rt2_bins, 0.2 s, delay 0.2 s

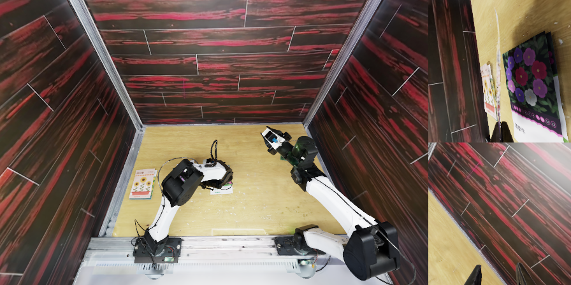R 377 -165 333, 86 51 -2, 41 -66 63, 35. L 311 184 78, 44 80 -42, -13 -40 -91, 3. Camera -126 50 892, 63 1 -78, -1 -100 -2

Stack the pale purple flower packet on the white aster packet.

0 129 127 127 128 129 128 157 128 128 128 129 128 128 255
